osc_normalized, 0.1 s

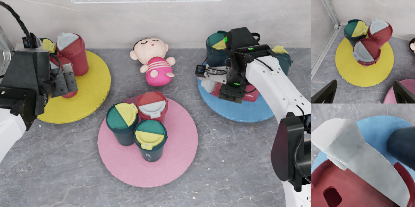R 517 -209 90, 33 -1 -94, 91 -25 32, 77. L 445 289 236, 72 19 -67, 27 -96 1, 93. Camera -4 -6 866, 51 3 -86, 1 -100 -2

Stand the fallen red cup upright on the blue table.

[-0.010, 0.031, 0.082, 0.049, -0.032, -0.018, -0.14, 0.000, 0.000, 0.000, 0.000, 0.000, 0.000, -1.00]
